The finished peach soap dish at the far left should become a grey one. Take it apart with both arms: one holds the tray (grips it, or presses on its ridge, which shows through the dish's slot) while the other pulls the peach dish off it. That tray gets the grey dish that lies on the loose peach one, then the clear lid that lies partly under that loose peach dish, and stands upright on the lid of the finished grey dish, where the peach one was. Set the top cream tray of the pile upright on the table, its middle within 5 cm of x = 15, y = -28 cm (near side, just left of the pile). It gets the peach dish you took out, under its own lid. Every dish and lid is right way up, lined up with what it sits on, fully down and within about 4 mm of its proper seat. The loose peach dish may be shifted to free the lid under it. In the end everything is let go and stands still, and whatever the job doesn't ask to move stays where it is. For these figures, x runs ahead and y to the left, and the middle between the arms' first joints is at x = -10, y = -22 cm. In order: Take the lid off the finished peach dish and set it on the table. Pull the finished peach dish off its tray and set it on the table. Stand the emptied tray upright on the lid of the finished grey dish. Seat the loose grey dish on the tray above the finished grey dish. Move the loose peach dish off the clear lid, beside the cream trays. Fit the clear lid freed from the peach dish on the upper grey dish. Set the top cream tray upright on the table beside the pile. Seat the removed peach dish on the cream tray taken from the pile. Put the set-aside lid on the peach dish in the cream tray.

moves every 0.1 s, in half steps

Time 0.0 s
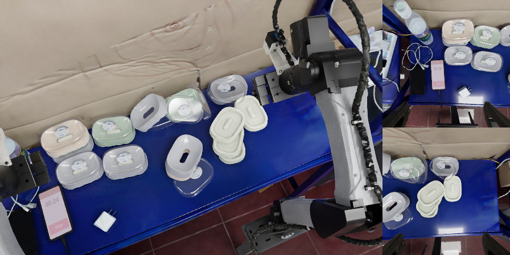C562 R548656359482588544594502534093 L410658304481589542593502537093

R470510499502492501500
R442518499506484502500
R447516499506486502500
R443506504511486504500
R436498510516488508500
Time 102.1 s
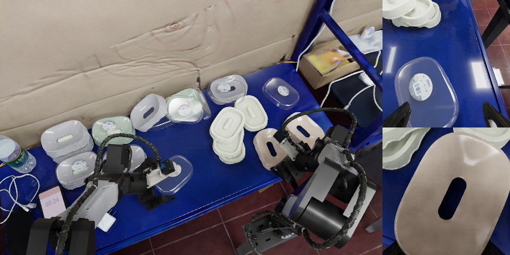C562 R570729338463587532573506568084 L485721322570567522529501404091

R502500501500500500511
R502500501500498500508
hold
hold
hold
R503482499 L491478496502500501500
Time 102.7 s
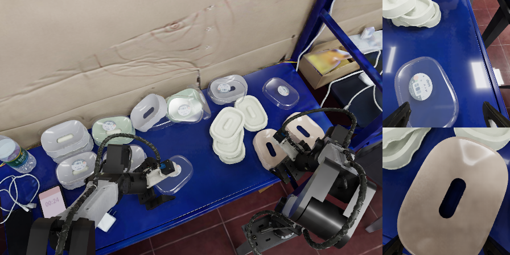C562 R570729337462587532573507568092 L485721322570568522529501404091

R505466498503500499500 L484454492504500501500
R504440491500500500500 L473432477499498502500
R502422484497498503500 L466414459496498500500
R475418493500486504500 L448414457496486500500
R448422501502474505500 L434422460494476500500
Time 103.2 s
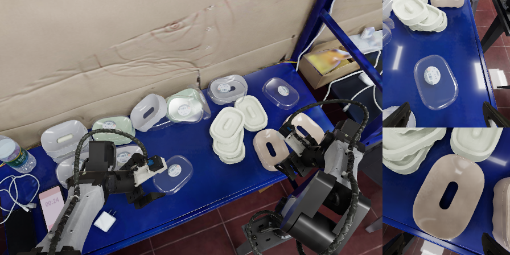C562 R570718337463587532571505570092 L477708321568568529536504407091

R424436509506466507500 L434442466494468500500
R416442517509464510500 L438458476494464500500
R435456518507474509500 L458474482494472500500
R433460519508474512500 L453482482491466501500
R426458521508470512500 L444486478490460503500
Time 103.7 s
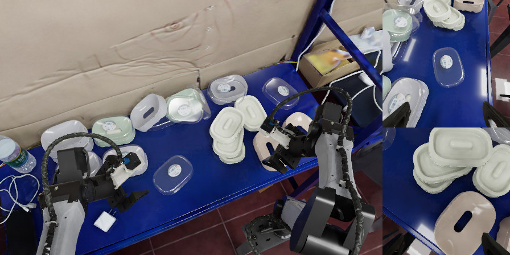C562 R557710339454585525552503586092 L464699319560567543555504416091

R440466518508478512500 L456490481490468503500
R437470514506476513500 L453492478490464503500
R432476510505472515500 L447496477487460501500
R417480509507462516500 L429490477487452501500
R415482510507460516500 L425486478489448502500
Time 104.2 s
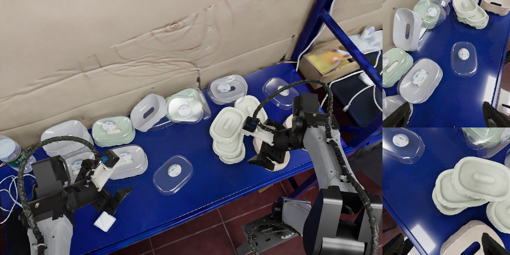C562 R546707339446583515533504594092 L453695318548568555572504431091

R415486510509460516500 L427484478487448501500
R415488510511460517500 L426480480489448502500
R415490508510458519500 L425476482490448503500
R415490508510458519500 L422470485492446503500
R415490510510456519500 L422468485492446503500
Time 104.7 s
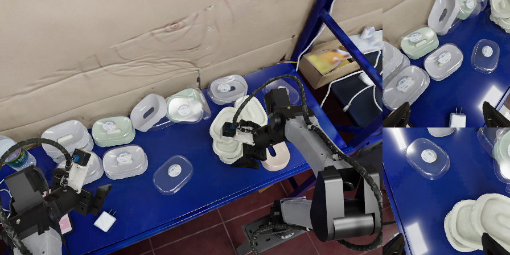C562 R532708337439579498506507600092 L438692315529572564590502457091

R413490509510456519500 L420466486492446503500
R408492512511456521500 L420466484495446502500
R405494513513456522500 L420466484495444502500
R410508511511464521500 L428468485495448502500
R421514510510474519500 L439470487497456503500
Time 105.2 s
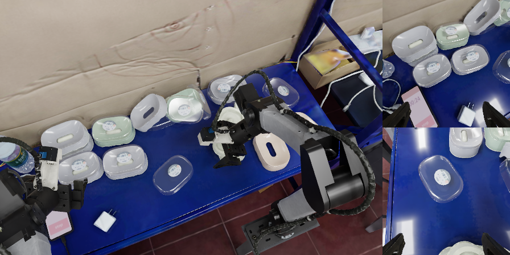C562 R516712336436574480475505597092 L422685312505574567600501491091

R434518509507482516500 L447474488497462501500
R447512510508488514500 L459482489497470501500
R459512508504494512500 L463484490497472501500
R466512506503498510500 L467486492497476501500
R471514502499500508500 L469486492497478501500
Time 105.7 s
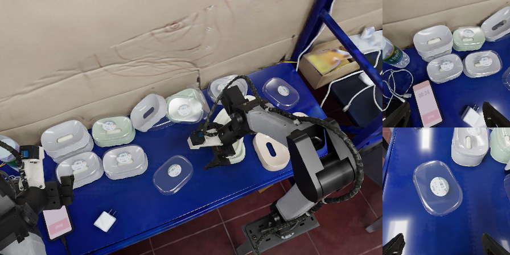C562 R509716337435573478468500595092 L415682311495574567600501507091

R476516495495500507500 L471486493497480501500
R479516492494500504500 L475488493497482501500
R479516492494500504500 L477488493497482501500
R480516490494500504500 L477488493497482501500
R482516491494502504500 L479488494499484504500
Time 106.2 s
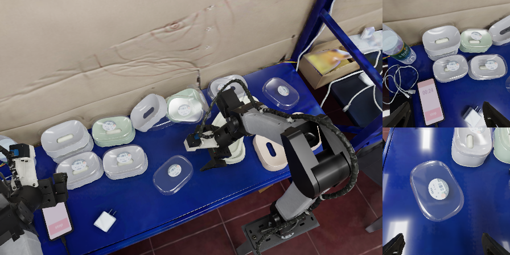C562 R506719337435573477467501595092 L411681311490575565599500515091

R486510492494502504500 L481490493499486504500
R487506495496502505500 L488492493499490504500
R489504496 L489492496500492504500
R490504494 L491492496500494504500
R490502492 L491492496500494504500
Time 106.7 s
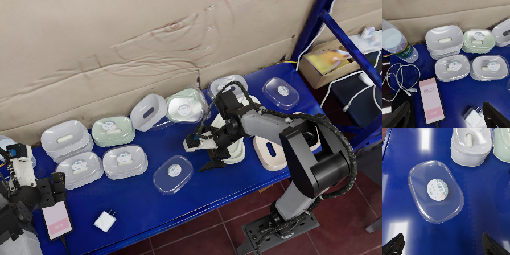C562 R506719337435572478469501595092 L410681310489576564598500518091

R490502492 L491490496500494504500
R492502493 L493490497500494504500
R495500496 L494492498
L499494497
L501494498
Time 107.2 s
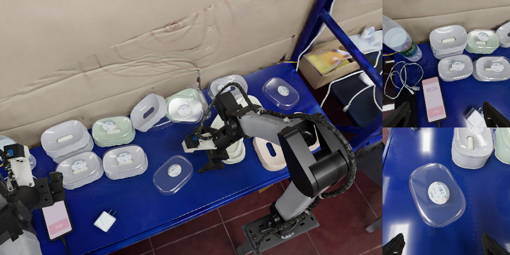C562 R505720336434571476469502595092 L409680310486576564598501521091

L502494501
hold
hold
hold
R493512495
R486524491500498500500
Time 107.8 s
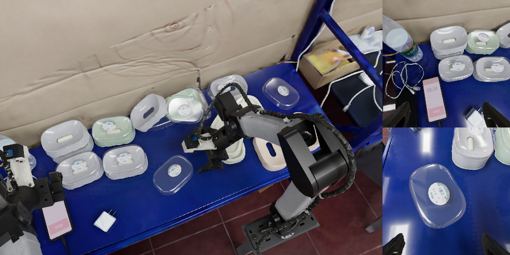C562 R504720335434571476468502595092 L409680309485576564598502521091

R479534488
R477534493
R478528502504500501500
R482518508506502502500
R486514509506502500500
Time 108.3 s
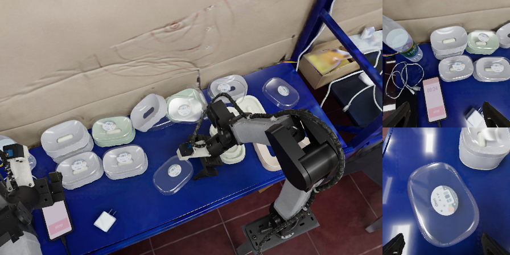C562 R501726332434570473466504594092 L409680309485575564598502521091

R487512506
R487514506
R490518505
R492518505
R492518505
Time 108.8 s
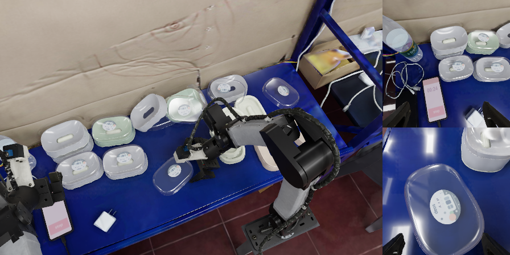C562 R498728331434570473466504594092 L409680309485575564598502521091

R495512509
R498510510503502497500
R502508511503504497500
R503506510504502495500
R502504511505502498500
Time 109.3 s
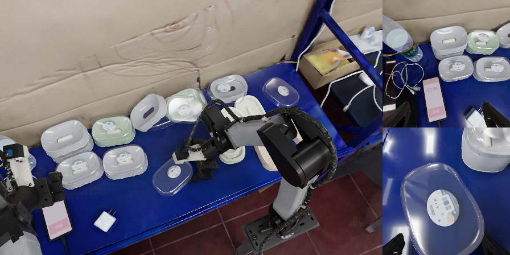C562 R497729330434570472466505594092 L409680309485575564598502521091

R503504510506502496500
R503504510505502498500
R503502510
R502502507
R500500504
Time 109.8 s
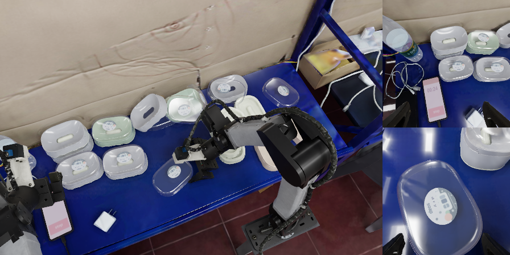C562 R498730331434571474466503594092 L409680309485575564598502521091

hold
hold
hold
R499500502500500500494
R500498500500500500494
R500498500500500500489
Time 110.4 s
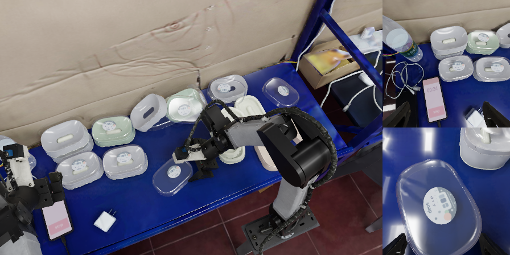C562 R498730331434571474467503594085 L409680309485575564598502521091

R500498500500500500489
R500500500500500500489
R500500500500500500491
R500498500500500500494
R500498500500500500494
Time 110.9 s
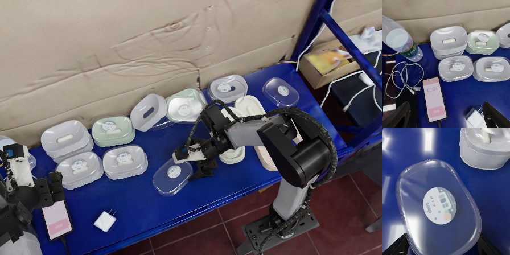C562 R498730331434571474467503594081 L409680309485575564598502521091

R500498500500500500504
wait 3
R499482504504500501500
R496464505505500504500
R499432502504500501500
R501406496500500500500
R473394509500508500500
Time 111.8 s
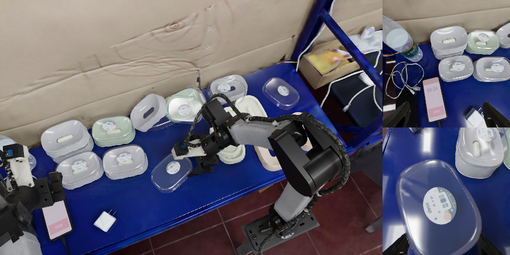C562 R497721333433571477467500594081 L409680309485575564598502521091

R449398517499516497500
R417414522495524496500
R399420530494532498500
R402436533496532499500
R410454534494532500500
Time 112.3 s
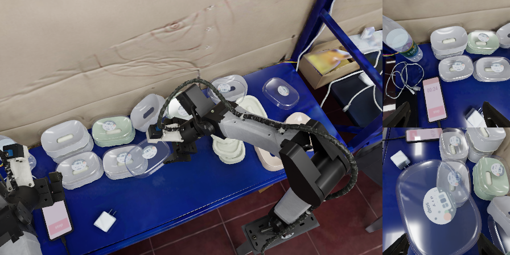C562 R480703337431571485478499598081 L409680309485575564598502521091

R416472534494528500500
R438482528496522500500
R431482529499518502500
R419482531500516504500
R404480534502514505500
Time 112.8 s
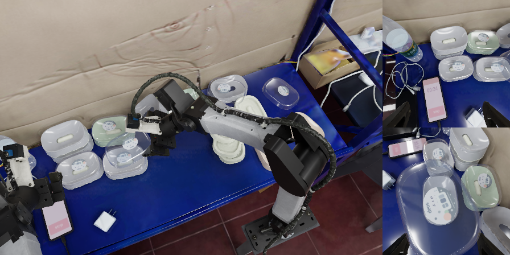C562 R466700341431572490489503599081 L409680309485575564598502521091

R422484526502510507500
R423488526502510505500
R418492529502508505500
R404494532504508506500
R425498523502506505500
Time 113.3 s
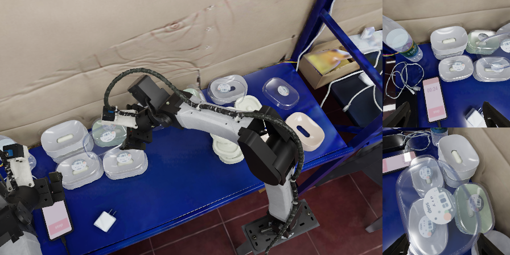C562 R450700346430571493493503600081 L409680309485575564598502521091

R427502521501506503500
R420502523499508502500
R406504526500508500500
R406508522500506500500
R411512519500506500500
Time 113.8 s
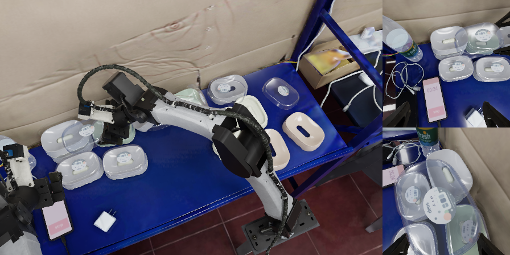C562 R434701350429570495495502600081 L409680310485575564598502521091

R420510519499506502500
R436508516499506502500
R444512511
R453514505
R456514502502502501500
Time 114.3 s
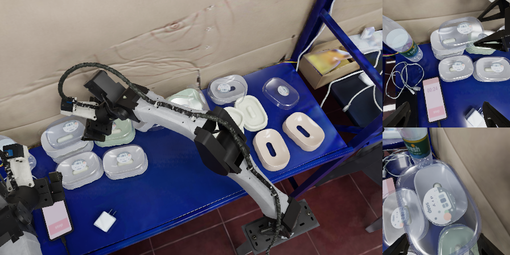C562 R422702354428570497498502600081 L409680310485575564598502521091

R468514499
R473514498
R472512500
R470512501
R470512501
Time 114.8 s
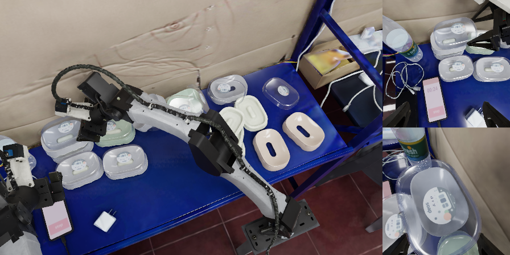C562 R418703354429570497498502600081 L409680310485575564598502521091

R473514498
R473514498
R475512497
R479510498
R485508499
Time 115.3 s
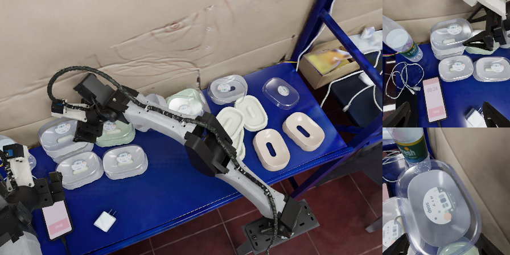C562 R416705354429570497498502600081 L409680310485575564598502521091

R488506498
R487506499
R487506499
R487504499
R490502498
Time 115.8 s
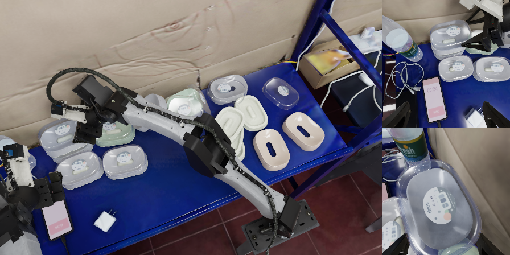C562 R415706354429571497498503600081 L409680310485575564598502521091

R493496502
R495492502
R497494503
R499496504
hold
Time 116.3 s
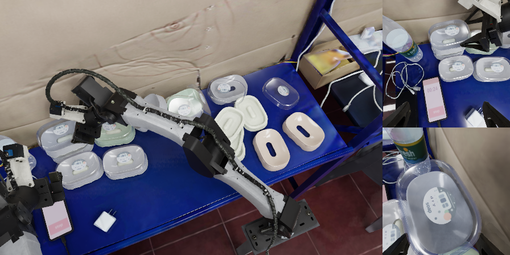C562 R414706354428570497498502600081 L409680310485575564598502521091

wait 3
R502506501
R502510501
R503518499499500497500
R504526500
R505528498496500494500
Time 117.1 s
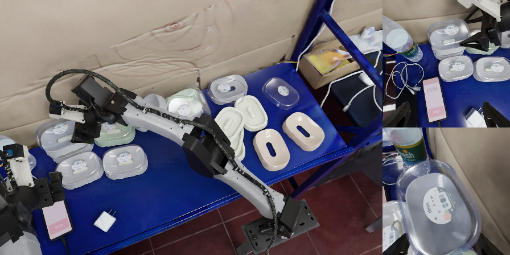C562 R414706354428569498498501600081 L409680310485575564598502521091

R505530498496500494500
R505532498496500494500
R505530498496500494500
R505526498496500494500
R505524498496500494500
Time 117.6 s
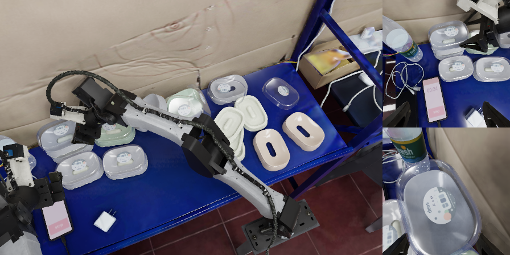C562 R414708354428570498498502600081 L409680310485575564598502521091

R505520498
R505516498
R505512498
R505510498
R504508500
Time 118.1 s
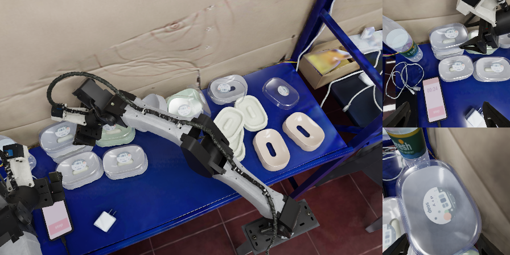C562 R414710354430571497498503600081 L409680310485575564598502521091

R503504499
hold
hold
hold
R500500500500500500514
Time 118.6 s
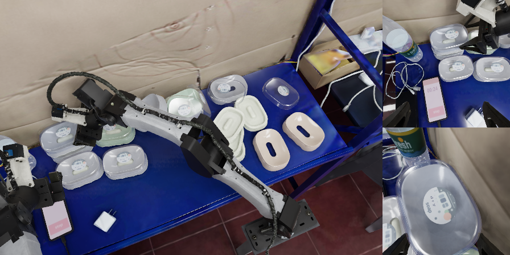C562 R414710354430571497498503600082 L409680310485575564598502521091

R500500500500500500513
R500500500500500500509
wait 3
R511460504502502505500
R522420509505502508500
R538400506506502511500
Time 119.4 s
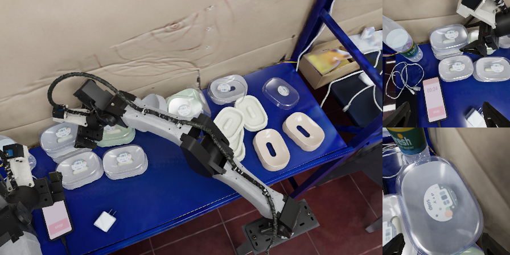C562 R416710353431572496499504600092 L409680310485575564598502521091

R547376507509502514500
R563374514513516516500
R570386518517528517500
R560418517516528515500
R560438517514534514500
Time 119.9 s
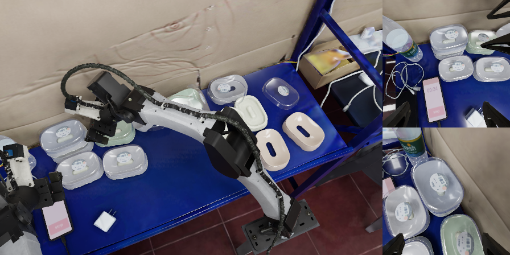C562 R427698353430571504507502600092 L409680310485575564598502521091

R566454517511538511500
R575466512506540507500
R576454508508540507500
R577448506507542509500
R574450503507540509500
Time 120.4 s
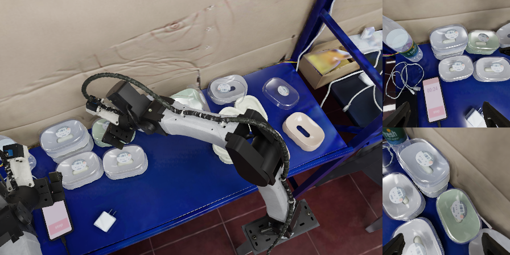C562 R443699352435573520530501595092 L409680310485575564598502521091

R578454504507542509500
R582460504505542508500
R584466500504540506500
R586468499504542506500
R589470498503544503500
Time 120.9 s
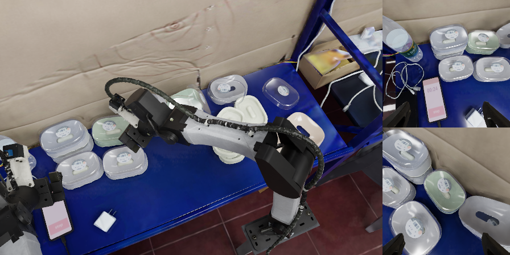C562 R456697352441574532549502587092 L409680310485575564598502521091

R585474496503540503500
R589480498500542500500
R595490498498544495500
R586496499498540495500
R592504501495544492494
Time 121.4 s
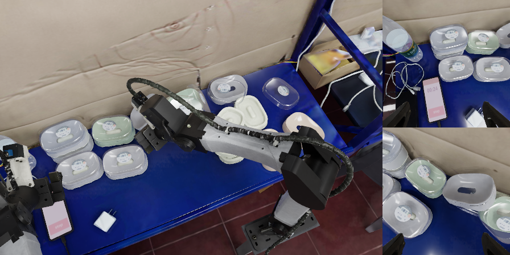C562 R471696351452576543569503572091 L409680310485575564598502521091

R599510504494548489494
R605512506490554488489
R606512509488556487489
R606510513487558489489
R605508517488558491489
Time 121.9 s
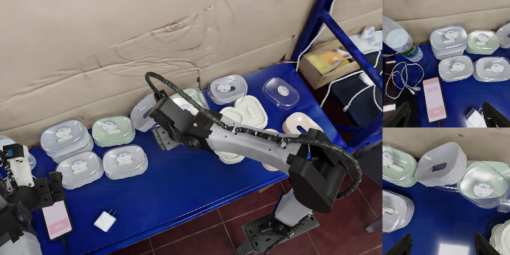C562 R485700353471584546587504548073 L409680310485575564598502521091

R600500519490560492489
R595496521491560495489
R590492522491560495489
R587490525493558495489
R584496526491558495489
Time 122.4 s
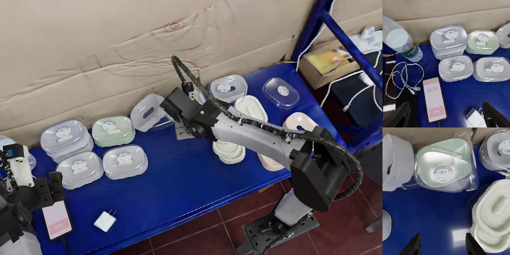C562 R499701358489589544599505515052 L409680310485575564598502521091

R585504524490558494489
R586508522488558493490
R585508520487556495494
R583506519488556498500
R581506518487554499500
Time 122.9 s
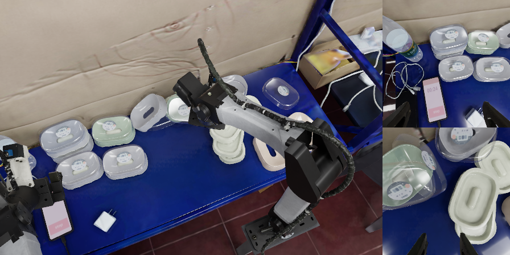C562 R513703365504593537598505479040 L409680310485575564598502521091

R578508515487554501500
R571510510487550501500
R552506503489536500500
R536516495492524499500
R526520493494516500500
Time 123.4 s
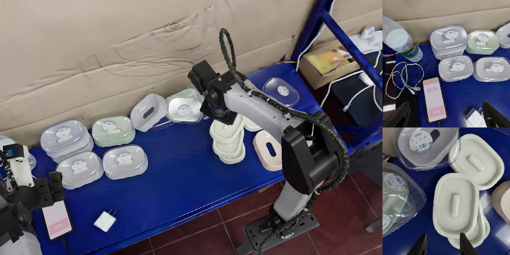C562 R522705370509595530589506454040 L409680310485575564598502521091

R524526492494514498500
R526530493495512496500
R525532490493510495500
R523528490495508496500
R523526492497506497500
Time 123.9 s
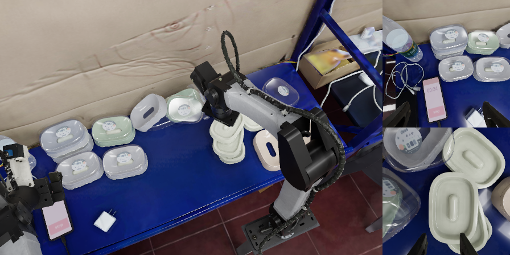C562 R523708371510596527586505449040 L409680310485575564598502521091

R523526492497506497500
R521524491497506497500
R518518492498504495500
R517514489498504495500
R517510489496502494500
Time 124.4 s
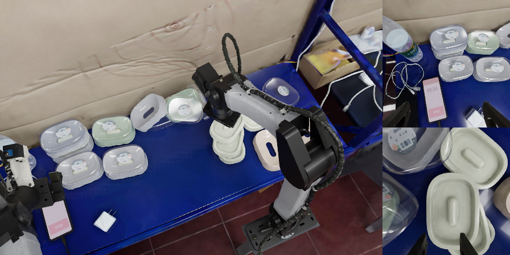C562 R524711371510596527584506447040 L409680310485575564598502521091

R518510487496502494500
R518510487496502494500
R518508487498502495500
R517506489
R514502492
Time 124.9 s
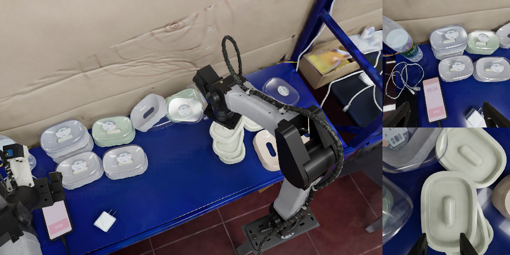C562 R525713370511596525584504446040 L409680310485575564598502521091

R507494498
R504492500
R504492501
R504492501
R504492501
R503494499
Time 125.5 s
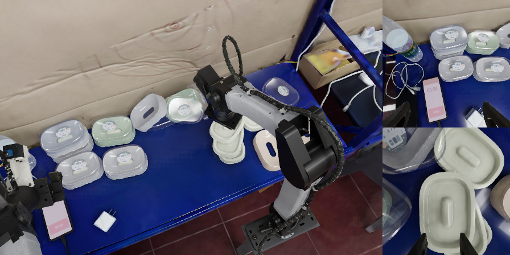C562 R526713370512596525584504446040 L409680310485575564598502521091

R503496499
hold
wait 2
R506518502496498499500
R509530505494496498500
R510538508494496498500
